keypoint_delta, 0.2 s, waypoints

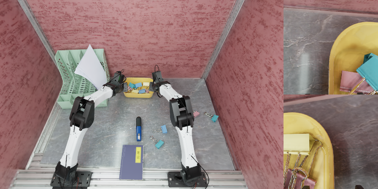R 96 830 711, -10 77 63, 98 17 -5, 49. L -139 831 719, 13 71 69, 99 -16 -2, 49. Camera 886, 0 79 61, 100 0 0

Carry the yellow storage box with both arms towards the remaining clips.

R501501508503497504494496505 L500497505496496504505496503
